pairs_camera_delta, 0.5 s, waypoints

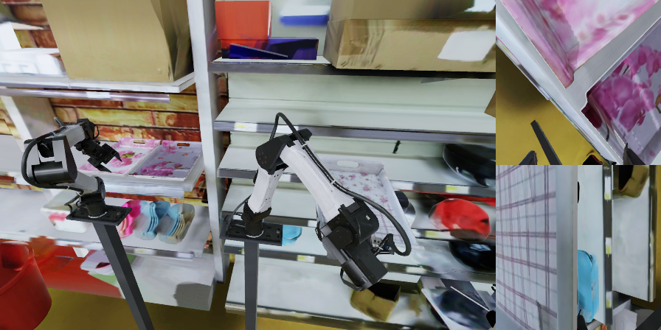R 273 207 677, 45 23 86, -12 97 -19, 3. L -594 1 1068, 19 48 86, 58 -76 29, 57. Camera 855, 0 -86 -50

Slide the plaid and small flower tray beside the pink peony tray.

R: position x=-9 y=-25 z=+47 rotation rx=-0.1 ry=-8.3 rz=-8.3 grip=-3 | L: position x=+12 y=-23 z=-9 rotation rx=+3.5 ry=+7.4 rz=+6.4 grip=+1
